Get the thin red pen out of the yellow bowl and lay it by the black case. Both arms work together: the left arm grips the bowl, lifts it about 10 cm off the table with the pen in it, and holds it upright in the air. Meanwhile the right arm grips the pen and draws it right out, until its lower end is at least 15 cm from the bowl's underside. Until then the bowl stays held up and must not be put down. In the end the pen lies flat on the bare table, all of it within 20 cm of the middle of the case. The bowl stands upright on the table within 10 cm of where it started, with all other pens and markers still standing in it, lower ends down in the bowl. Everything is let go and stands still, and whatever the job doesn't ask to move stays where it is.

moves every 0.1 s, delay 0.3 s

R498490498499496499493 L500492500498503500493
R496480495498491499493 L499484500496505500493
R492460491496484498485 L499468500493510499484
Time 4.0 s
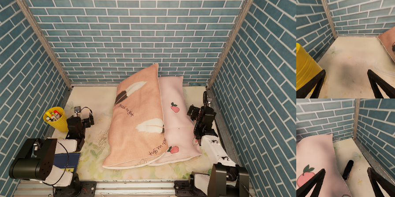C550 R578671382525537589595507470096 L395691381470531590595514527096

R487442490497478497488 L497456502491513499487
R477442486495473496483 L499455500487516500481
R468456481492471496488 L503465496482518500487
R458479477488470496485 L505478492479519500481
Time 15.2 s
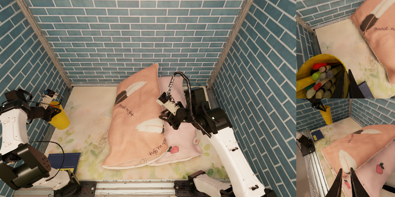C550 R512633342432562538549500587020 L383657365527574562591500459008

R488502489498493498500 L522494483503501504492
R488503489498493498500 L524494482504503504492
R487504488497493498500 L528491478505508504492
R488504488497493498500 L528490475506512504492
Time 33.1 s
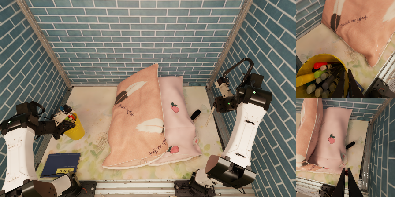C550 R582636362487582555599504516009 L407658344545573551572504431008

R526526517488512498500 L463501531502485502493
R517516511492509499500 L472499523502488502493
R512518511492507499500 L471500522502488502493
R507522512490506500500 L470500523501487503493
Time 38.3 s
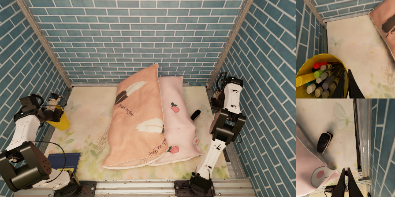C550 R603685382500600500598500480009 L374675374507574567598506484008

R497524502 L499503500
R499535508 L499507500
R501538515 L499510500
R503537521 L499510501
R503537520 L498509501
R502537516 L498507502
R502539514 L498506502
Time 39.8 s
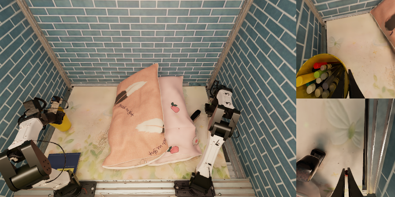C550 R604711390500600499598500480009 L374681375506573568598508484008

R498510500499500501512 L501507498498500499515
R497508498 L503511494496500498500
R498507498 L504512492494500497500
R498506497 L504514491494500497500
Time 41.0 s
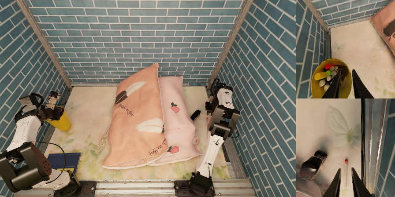C550 R605704393501600503598500480026 L373668378503568574598513484026

R493504487493500503500 L509519483488499493500
R495507490494500503500 L507518486489499494500
R496505494496500502500 L506515488491498495500
R497505495497500502500 L505515489491498495500
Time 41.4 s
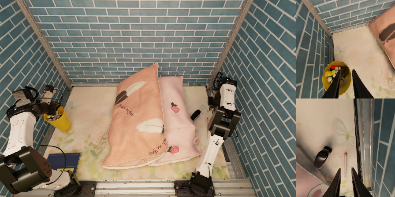C550 R605696392501600502598500480026 L374661377504568573598513483026

R497503496 L505514489492498495500
R497503496 L505514489492499495500
R497503496 L505514489492499495500
R498503496 L505514489492499495500
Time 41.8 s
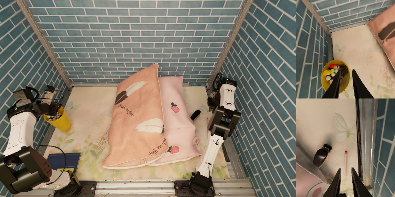C550 R605696391500600501598500480026 L374661377503569572598513483026

R498503496 L505514489492499495500
R497503496 L505514489492499495500
R497503496 L504513490492499495500
R498503496 L503511492494499496500
R498503496 L502508495496499497500
R497503496 L501506497497499498500
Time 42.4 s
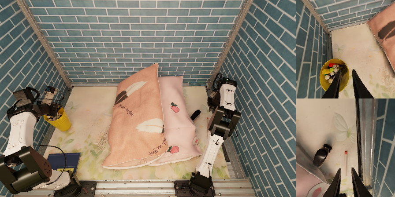C550 R605696391500600501598500480026 L375663376505571570598510483026

R497503496 L501505498497499498500
R498503496 L500505498497499499500
R498503496 L500505498
R498503496 L500504498
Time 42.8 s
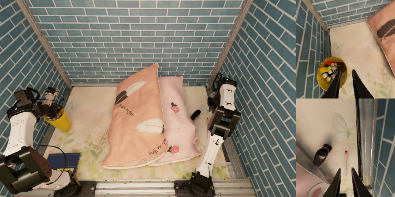C550 R605696391500600501598500480026 L375663375505572569598509483026

R497503496 L500504499
R498503496 L500504499
R498503497 L501504499
R498503497 L501504499
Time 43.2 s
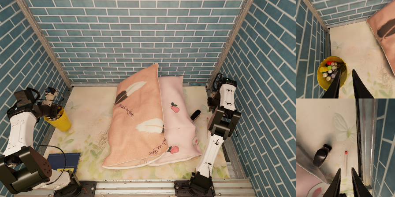C550 R605696391500600500598500480026 L375664375505573568598509484026

R498503497 L501504499
R498503497 L501504499
R498503497 L501504499
R498503497 L501503499
R498503497 L500503499
R498503497 L500502500
R498503497
R498503497
R498503498
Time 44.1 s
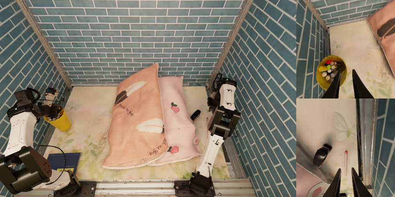C550 R605696391500600500598500480026 L375664374505573568598508484026

R498503498
R499502498
R499502499
R499502499
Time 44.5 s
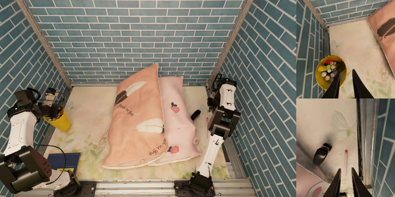C550 R604697391500600500598500480026 L375665374505574567598508484026

done
